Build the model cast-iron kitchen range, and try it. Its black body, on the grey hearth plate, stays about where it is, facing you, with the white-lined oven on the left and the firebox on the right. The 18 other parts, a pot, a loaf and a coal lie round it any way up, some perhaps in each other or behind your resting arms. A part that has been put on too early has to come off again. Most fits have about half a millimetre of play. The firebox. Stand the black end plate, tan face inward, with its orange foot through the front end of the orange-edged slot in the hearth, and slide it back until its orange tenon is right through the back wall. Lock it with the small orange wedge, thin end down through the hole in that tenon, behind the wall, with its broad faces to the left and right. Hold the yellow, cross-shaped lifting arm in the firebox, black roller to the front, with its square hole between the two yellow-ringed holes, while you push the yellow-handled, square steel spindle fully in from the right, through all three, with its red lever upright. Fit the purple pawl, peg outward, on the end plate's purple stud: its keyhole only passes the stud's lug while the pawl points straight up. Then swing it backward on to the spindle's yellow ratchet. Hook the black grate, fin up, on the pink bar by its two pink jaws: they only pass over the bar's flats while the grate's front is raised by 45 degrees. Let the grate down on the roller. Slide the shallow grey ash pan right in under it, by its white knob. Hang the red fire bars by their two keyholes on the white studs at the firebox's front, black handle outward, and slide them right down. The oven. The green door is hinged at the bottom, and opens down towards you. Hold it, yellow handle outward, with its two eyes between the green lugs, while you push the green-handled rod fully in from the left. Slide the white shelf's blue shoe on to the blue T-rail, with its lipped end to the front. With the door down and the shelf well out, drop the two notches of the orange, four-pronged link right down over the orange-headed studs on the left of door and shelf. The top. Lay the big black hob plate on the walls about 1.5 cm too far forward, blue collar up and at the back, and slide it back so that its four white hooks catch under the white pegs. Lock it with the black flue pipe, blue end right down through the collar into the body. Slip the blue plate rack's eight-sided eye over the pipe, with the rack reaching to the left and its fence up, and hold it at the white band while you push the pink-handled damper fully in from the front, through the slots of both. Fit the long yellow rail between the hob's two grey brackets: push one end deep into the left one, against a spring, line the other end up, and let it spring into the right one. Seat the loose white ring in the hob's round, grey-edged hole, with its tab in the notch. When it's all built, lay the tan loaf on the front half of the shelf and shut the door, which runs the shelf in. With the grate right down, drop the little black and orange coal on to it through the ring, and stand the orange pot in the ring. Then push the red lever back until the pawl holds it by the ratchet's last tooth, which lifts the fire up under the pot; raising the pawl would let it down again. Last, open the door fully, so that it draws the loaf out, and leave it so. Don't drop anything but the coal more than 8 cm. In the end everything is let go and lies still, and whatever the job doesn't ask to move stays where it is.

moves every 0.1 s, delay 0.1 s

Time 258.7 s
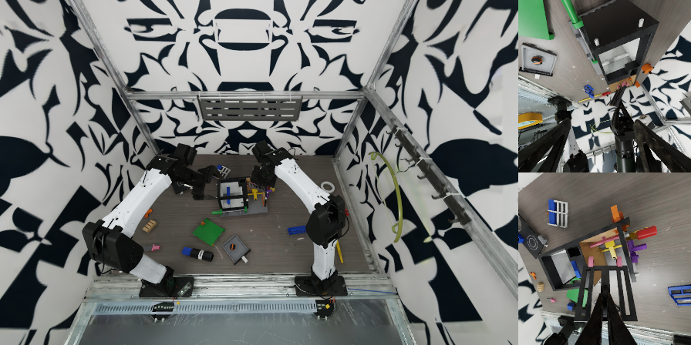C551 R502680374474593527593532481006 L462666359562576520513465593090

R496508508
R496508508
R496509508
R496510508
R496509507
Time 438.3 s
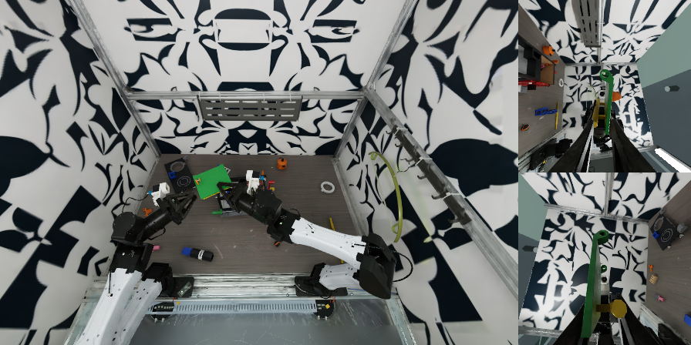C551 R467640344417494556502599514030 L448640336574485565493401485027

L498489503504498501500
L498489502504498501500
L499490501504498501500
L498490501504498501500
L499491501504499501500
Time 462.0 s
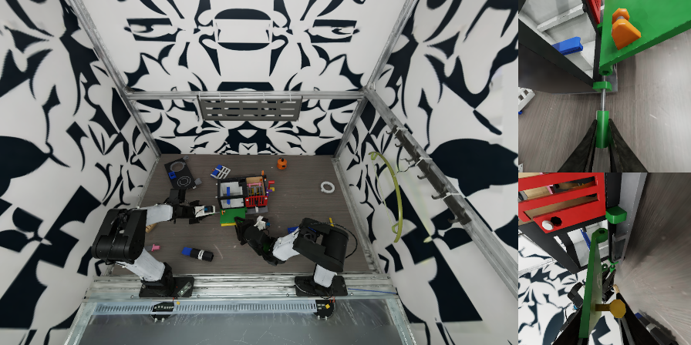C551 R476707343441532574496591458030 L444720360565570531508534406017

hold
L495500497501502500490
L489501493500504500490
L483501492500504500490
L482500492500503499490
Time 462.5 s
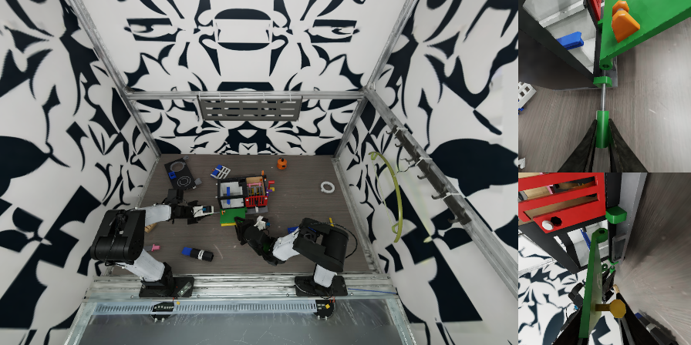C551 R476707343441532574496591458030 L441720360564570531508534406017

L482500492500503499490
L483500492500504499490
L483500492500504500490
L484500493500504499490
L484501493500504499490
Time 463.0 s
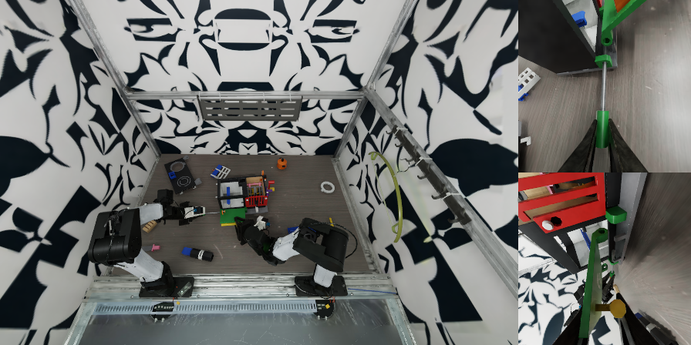C551 R476707343441532574496591458030 L432720358563571532509534407017

L485501493500505498490
L485502493500505498490
L486502493499505498490
L487502494499504498490
L488502496500503498490
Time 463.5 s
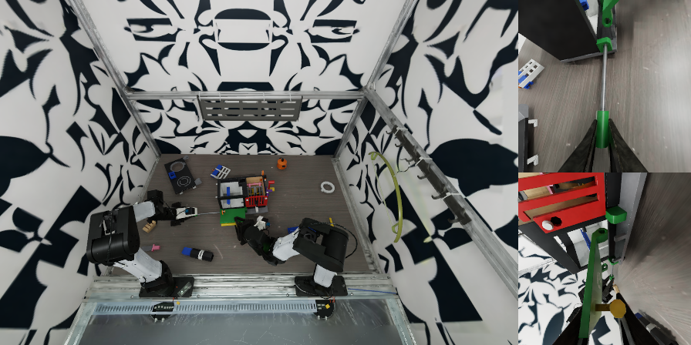C551 R476707343441532574496591458030 L423719357562571532508535407017

L491503497500503498490
L496503497500503498490
L498501499500503497490
L497500501501502497490
L495500502501501497490
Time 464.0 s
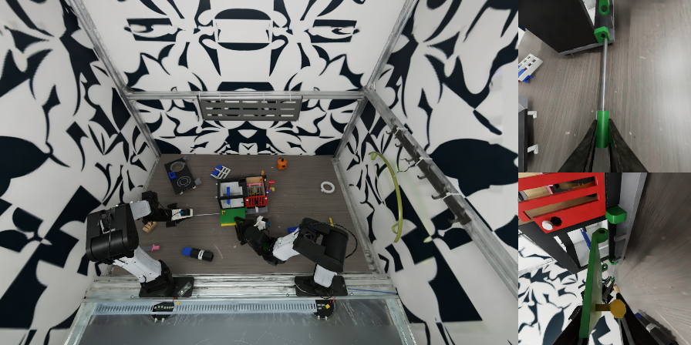C551 R476707343441532574496591458030 L418720356562572531508534406017

L495499502501501497490
L496499502501501497490
L498499502501502497490
L501500502500502497490
L503500501500502496490
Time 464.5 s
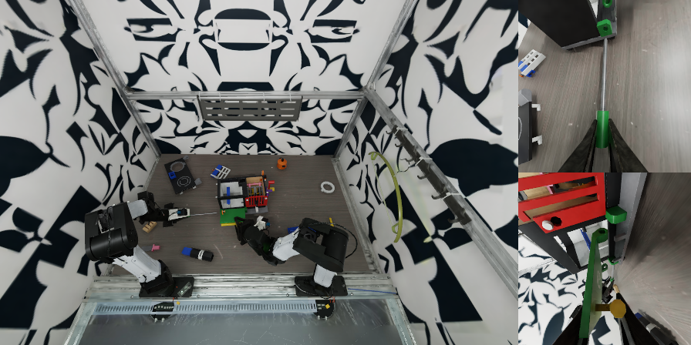C551 R476707343441532574496591458030 L415720356561572532508535407017

L504500501500502496490
L504500501500501496490
L504500502500501496490
L504499502501501497490
L504497502501501497490
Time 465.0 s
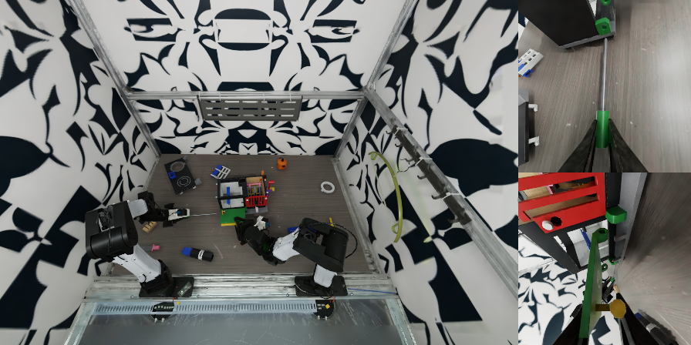C551 R476707343441532574496591458030 L415721356562572531508534406017

L504496502502501497490
L503497501
L503498501
L502500500
hold
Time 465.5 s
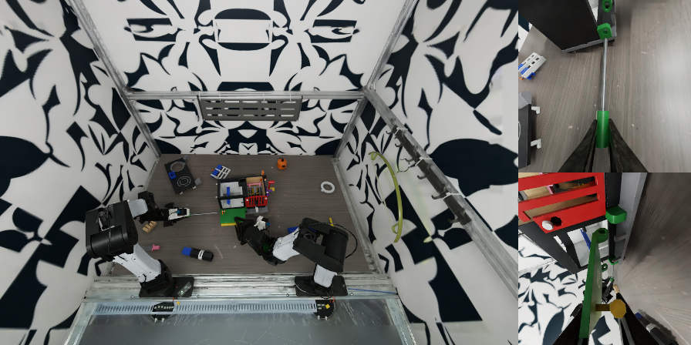C551 R476707343441532574496591458030 L416720357564570532508535407017

hold
hold
R498501502501498499490
R495502503503497499490
R495504504503497499490
R495503506503498501490
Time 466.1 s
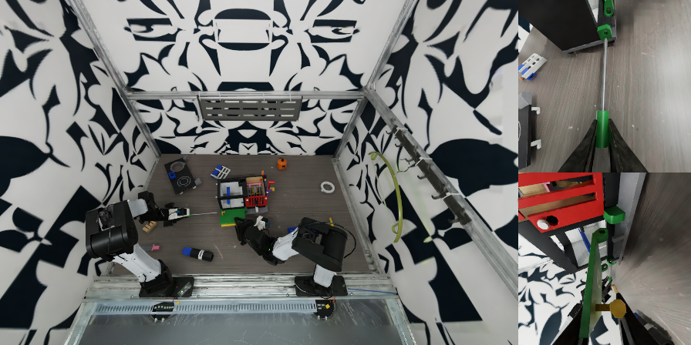C551 R476708343440533573499591458030 L416720357564570532508535407017

R496498506503498502490
R496496506503499503490
R500500500500500500490
hold
hold
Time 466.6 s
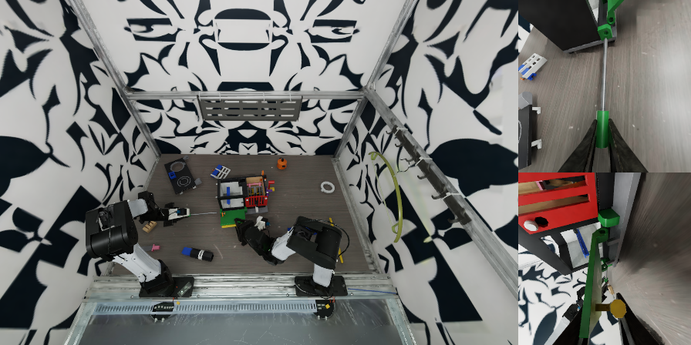C551 R476711344440533573501591460030 L416720357564570532508535407017

hold
R500497502
R500493503500501502490
R499493503
R499493503
R499491503501501503490
R498490503501502503490
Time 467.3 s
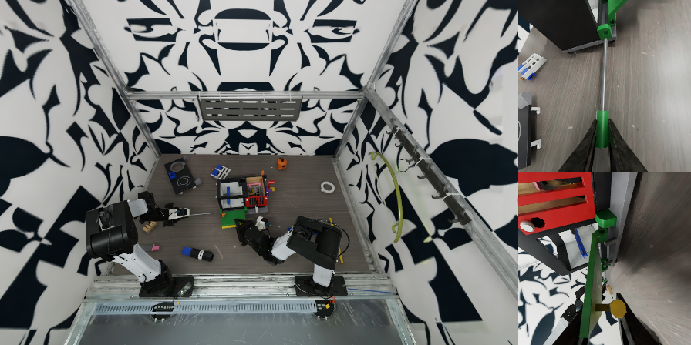C551 R476711343440534572503591459030 L416720357564570532508535407017

R499490504501502503490
R499490504501502503490
R499490503501502503490
R499491503501502503490
R499493503501501503490
R499496502
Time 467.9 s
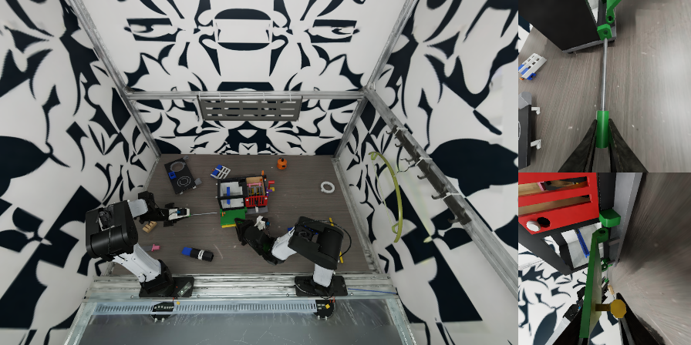C551 R476710344440533573501591459030 L416720357564570532508535407017

R499498501
R499498501
R499498501
R499498501
R499498500
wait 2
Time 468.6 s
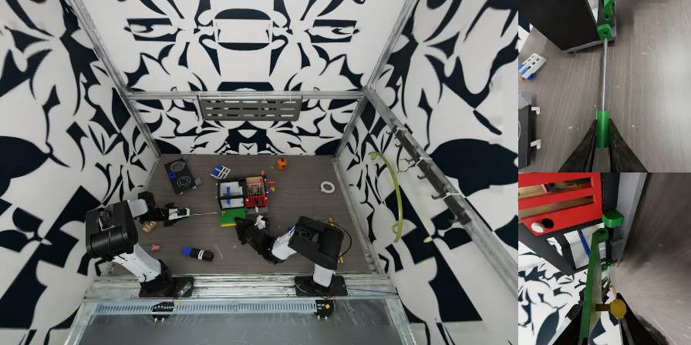C551 R476709344440532573500591460030 L416720357564570532508535407017

hold
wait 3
R500503501
R500505502
R500507503
R500511503
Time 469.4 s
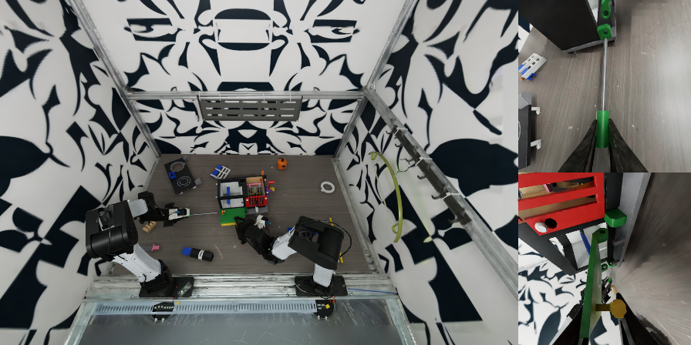C551 R476708345440531574498592460030 L416720357564570532508535407017

R499512502
R499510500
R498506499
R499507499
R499507499
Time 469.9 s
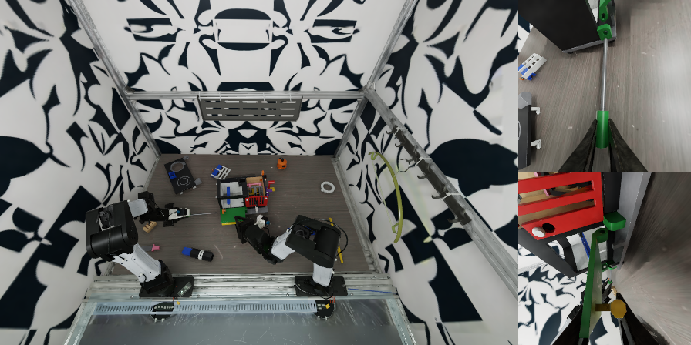C551 R476709346440531574498592460030 L416720357564570532508535407017

R499507499
R499506499
R500505499
R500503499
hold
hold
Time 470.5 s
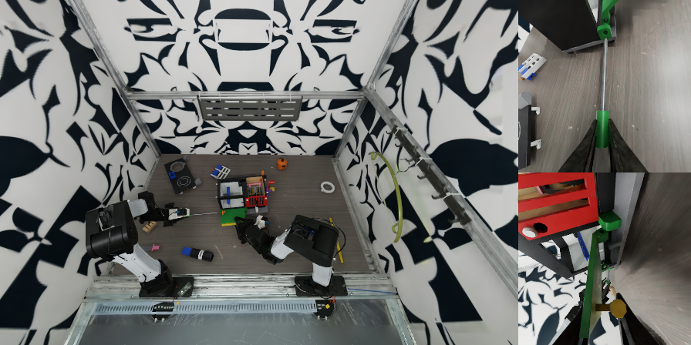C551 R476711346440532573499591460030 L416720357564570532508535407017

hold
R500501500
R500502501
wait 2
R500498501
R500498501
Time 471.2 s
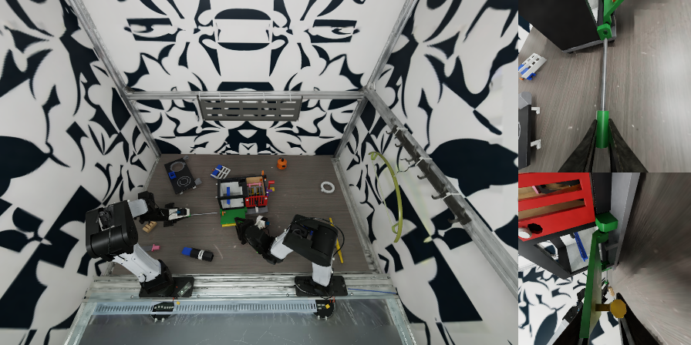C551 R476712345440533573500591459030 L416720357564570532508535407017

R500498501
R500498501
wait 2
R500502501
R500504502
R499506503
R499508503
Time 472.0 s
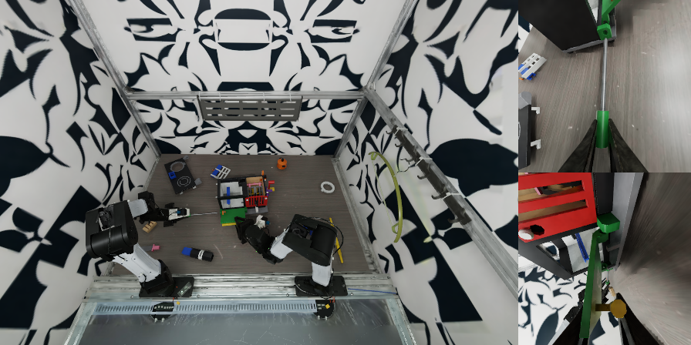C551 R476712346440532573499592460030 L416720356564570532508535407017

R499505502
R500503501
hold
hold
hold
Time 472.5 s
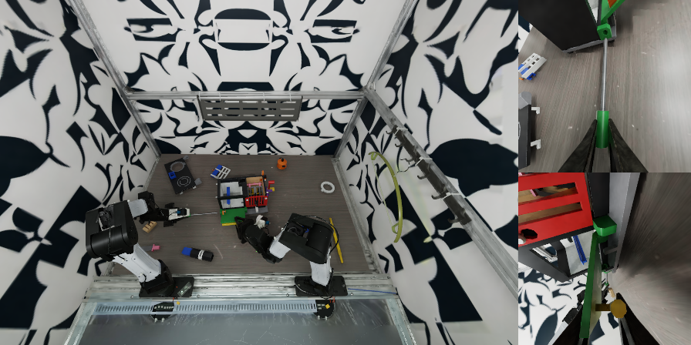C551 R475713347440532573499592460030 L416720356564570532508535407017

R500502499
R500502499
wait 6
R499501498
R498500497500499499490
R499500498
hold
hold
hold
L503500500500501499490
L506500500500502498490
L508499500500503498490
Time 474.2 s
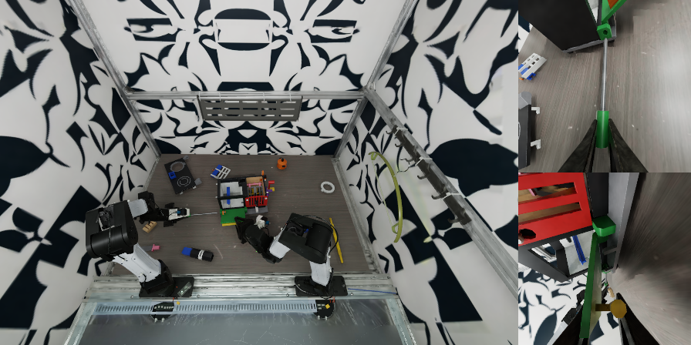C551 R475714347440532573500592460030 L416720356564570532508535407017

L507499500501503498490
L506498500501502498490
R499498500 L504497501
R499498500 L503497501
R499498500 L503497501
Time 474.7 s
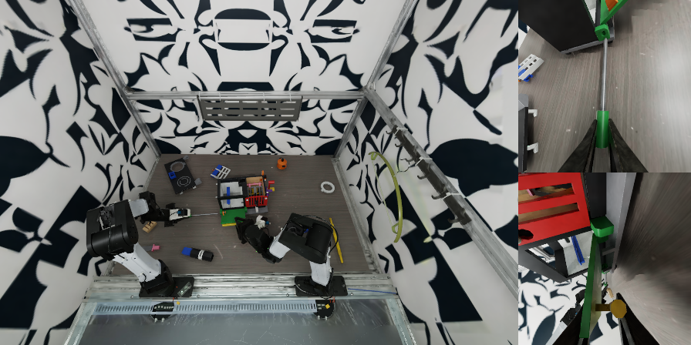C551 R476714347440533573501591459030 L417720356564570531507535406017

R499498499 L503497501
R499498500 L503497501
R499498500 L503497501
R500498500 L503497501
R500498500 L502498501
L501498501
hold
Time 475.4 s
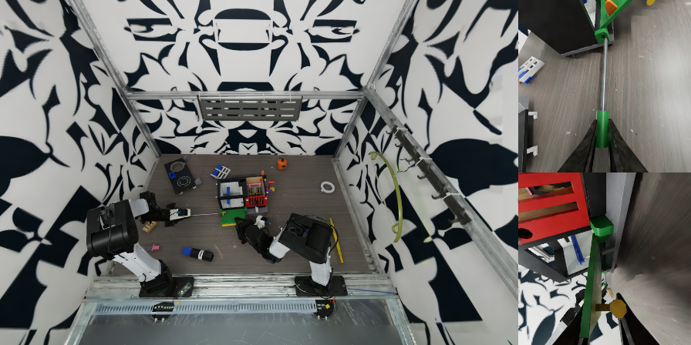C551 R475714347440533573501591459030 L418720356566569530507535407017

hold
hold
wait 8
L502500501
L505500501
L507500501
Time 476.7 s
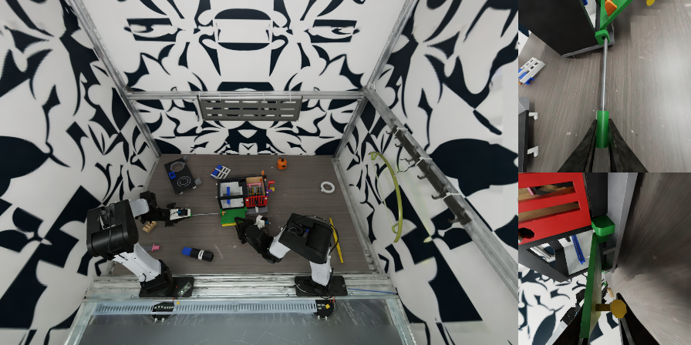C551 R475714347440533573501592460030 L418720356566569530506535407017

L507499502
L504499501
L504499500
L504499500
L504499500
